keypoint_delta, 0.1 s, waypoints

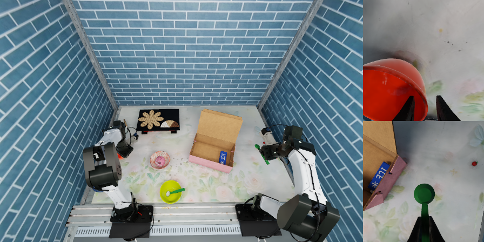R 428 708 389, -13 88 45, 96 1 27, 11. L -327 828 430, -12 99 4, 84 13 -53, 30. Camera 889, 1 77 64, 100 -1 0

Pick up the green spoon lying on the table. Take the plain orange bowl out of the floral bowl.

R500500500510500502490500496 L504496500503501498495499503
